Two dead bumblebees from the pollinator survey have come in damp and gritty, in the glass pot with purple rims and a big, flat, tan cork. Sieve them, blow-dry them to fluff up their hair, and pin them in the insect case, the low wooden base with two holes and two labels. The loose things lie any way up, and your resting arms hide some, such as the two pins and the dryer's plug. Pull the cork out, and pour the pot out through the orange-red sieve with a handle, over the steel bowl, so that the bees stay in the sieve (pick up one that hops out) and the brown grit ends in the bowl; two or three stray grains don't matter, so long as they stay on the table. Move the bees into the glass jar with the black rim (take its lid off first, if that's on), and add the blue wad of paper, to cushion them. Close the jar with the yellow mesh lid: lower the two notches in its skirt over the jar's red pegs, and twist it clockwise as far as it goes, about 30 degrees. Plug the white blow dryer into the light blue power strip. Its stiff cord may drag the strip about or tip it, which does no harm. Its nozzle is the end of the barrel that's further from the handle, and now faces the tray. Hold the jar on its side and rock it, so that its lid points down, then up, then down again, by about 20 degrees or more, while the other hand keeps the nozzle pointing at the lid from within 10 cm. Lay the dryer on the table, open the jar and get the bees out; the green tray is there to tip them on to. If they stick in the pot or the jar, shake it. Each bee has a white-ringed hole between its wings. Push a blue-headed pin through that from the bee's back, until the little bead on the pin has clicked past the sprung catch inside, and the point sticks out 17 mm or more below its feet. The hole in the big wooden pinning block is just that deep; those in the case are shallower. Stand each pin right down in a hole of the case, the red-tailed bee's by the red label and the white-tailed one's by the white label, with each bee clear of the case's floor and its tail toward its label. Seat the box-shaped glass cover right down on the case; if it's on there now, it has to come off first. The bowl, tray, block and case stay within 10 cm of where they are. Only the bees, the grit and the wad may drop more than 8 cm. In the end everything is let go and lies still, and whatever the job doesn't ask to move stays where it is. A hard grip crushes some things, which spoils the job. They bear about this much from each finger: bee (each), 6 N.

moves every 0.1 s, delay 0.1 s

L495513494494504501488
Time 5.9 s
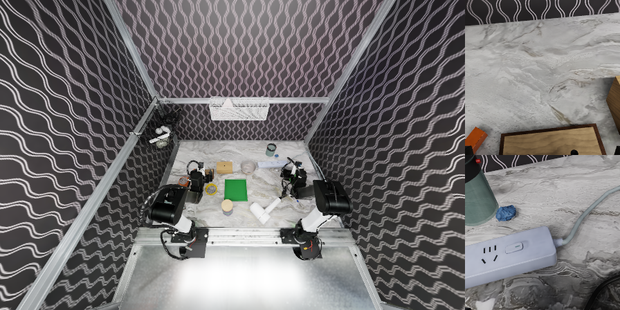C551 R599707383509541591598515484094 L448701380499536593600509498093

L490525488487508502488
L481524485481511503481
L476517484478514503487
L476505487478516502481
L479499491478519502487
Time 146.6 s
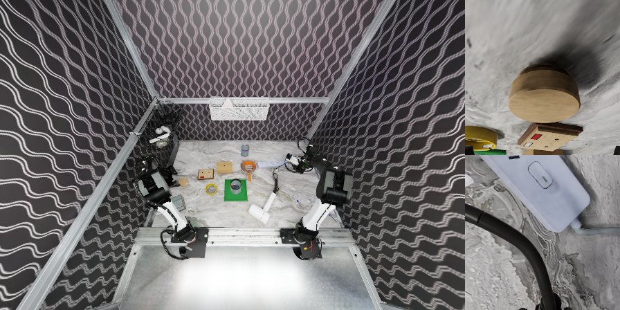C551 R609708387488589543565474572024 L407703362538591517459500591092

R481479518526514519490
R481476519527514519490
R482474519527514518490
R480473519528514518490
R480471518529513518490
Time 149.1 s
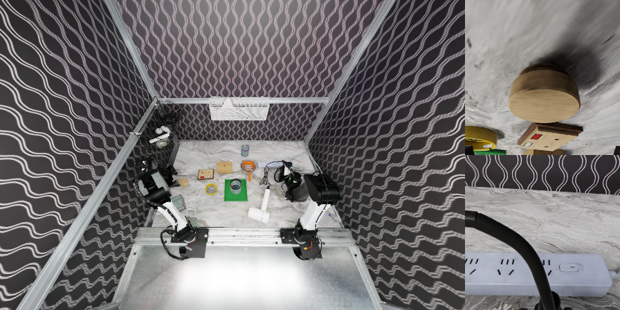C551 R587705386495525597600499505024 L407703362538591517459500591092

R500491501505501501490
R500492501504501500490
R500494501
R500498500
hold
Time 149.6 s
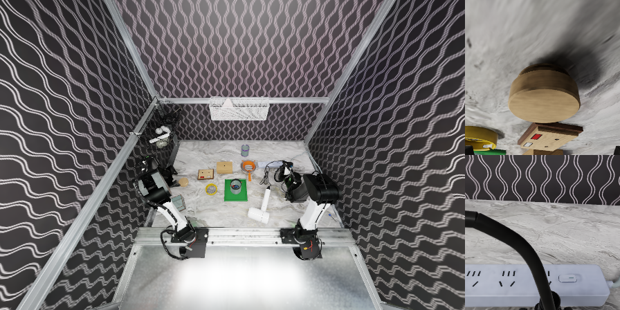C551 R586702386496519598600500504024 L407703362538591517459500591092

hold
R500502500
hold
hold
hold
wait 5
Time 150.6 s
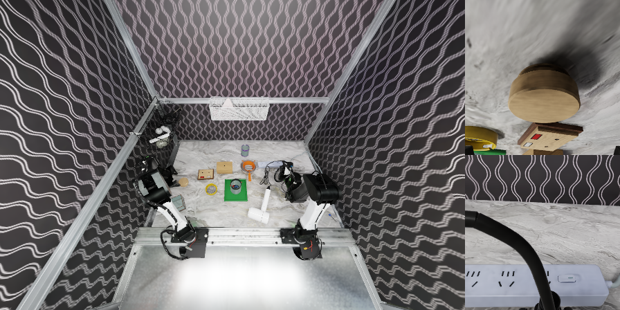C551 R587702386496520598600500504024 L407703362538591517459500591092

hold
hold
hold
hold
hold
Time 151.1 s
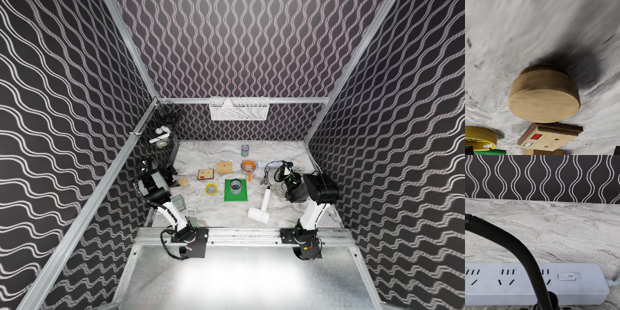C551 R587703386496520598600500504023 L407703362538591517459500591092

hold
R498509508497499500490
R497519515493499500490
R496518523490499499490
R495513525487499499490
R495507524487499499490
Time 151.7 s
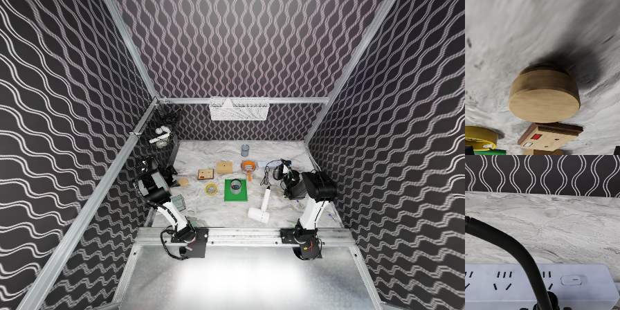C551 R586706391496525597600500505023 L407703362538591517459500591092

R497506521487500499490
R498503516489500499490
R499500512491500499490
R499496511494500500490
R500493510496501500490
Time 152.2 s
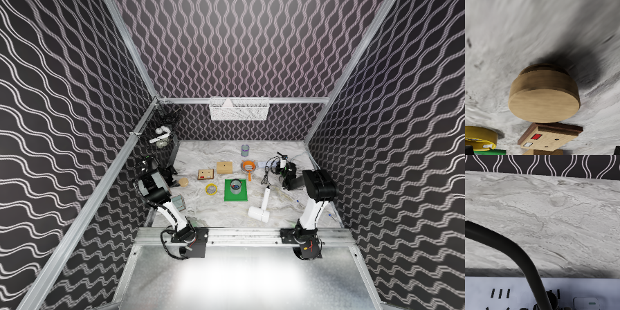C551 R584709399495539592600499506023 L407703362538591517459500591092

R499493510496501500490
R499493510497501500490
R500492510497501500490
R501492508
R502492506
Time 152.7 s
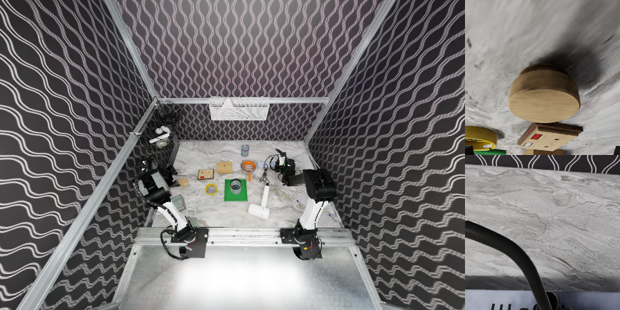C551 R584709402495545589600499506023 L407703362538591517459500591092

R502492504
R502492504
R502492504
R502492503
R502492503
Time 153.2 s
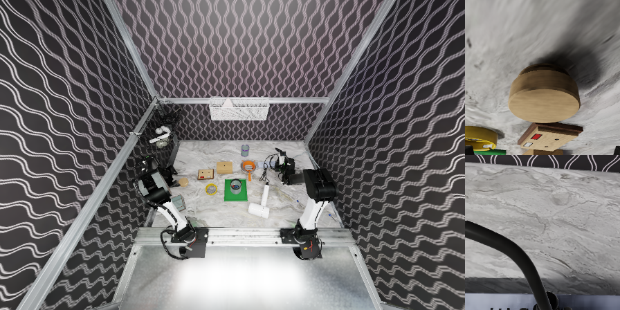C551 R584709403495546589600499506023 L407703362538591517459500591092

R501492502
R501492502
R501493502
R500495502
R500497502
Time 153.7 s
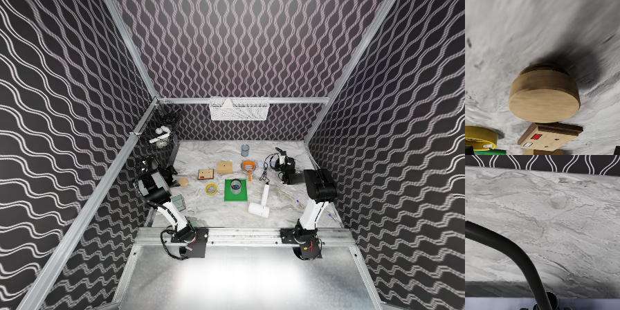C551 R584708403496545589600499506023 L407703362538591517459500591092

hold
R500501501
R500503502
R501505502
R502508502
R503510501
R503511501
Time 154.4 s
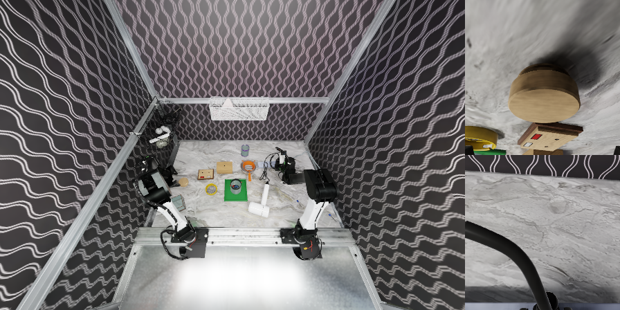C551 R584707404496544590600499505023 L407703362538591517459500591092

R504514500
R506515499
R507516499497499500490
R507517499497499500490
R506517499497499500490
